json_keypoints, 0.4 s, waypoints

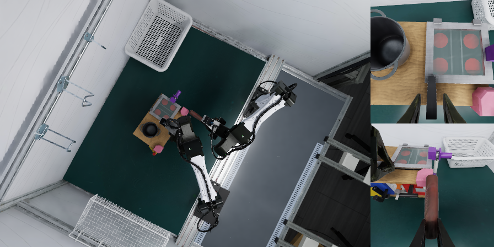R 231 -58 221, 83 -8 -55, -10 -100 0, 16. L 351 37 225, 55 -8 -83, -12 -99 1, 34. Camera 286 43 1378, 2 -4 -100, -89 -46 0
{"right": {"points": [131.2, -47.8, 287.1, 232.9, -39.7, 221.3, 229.4, -75.6, 221.5]}, "left": {"points": [284.8, 45.9, 324.6, 348.1, 10.2, 225.4, 354.6, 63.5, 224.9]}}

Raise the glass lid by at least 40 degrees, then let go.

{"right": {"points": [131.2, -47.8, 287.1, 232.1, -47.7, 221.4, 230.2, -67.6, 221.4]}, "left": {"points": [286.7, 46.8, 321.1, 349.6, 11.3, 221.6, 356.6, 64.5, 221.6]}}
